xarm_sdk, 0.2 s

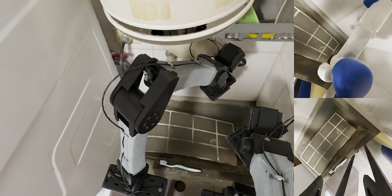R 184 -158 304, 39 2 -92, -66 -69 -29, 66. L 384 -64 327, 46 -14 -88, 63 -64 43, 0. Camera -108 -26 969, 51 27 -82, 28 -95 -14
right.set_servo_cartesian([184.1, -158.1, 304.0, -162.3, -14.8, -48.4])
right.set_gripper_position(609)
left.set_servo_cartesian([384.5, -63.9, 327.5, 153.9, -11.8, 50.3])
left.set_gripper_position(0)

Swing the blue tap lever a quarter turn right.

right.set_servo_cartesian([177.9, -140.7, 270.9, -162.3, -7.3, -54.5])
right.set_gripper_position(577)
left.set_servo_cartesian([410.6, -68.8, 343.2, 151.0, -13.4, 51.5])
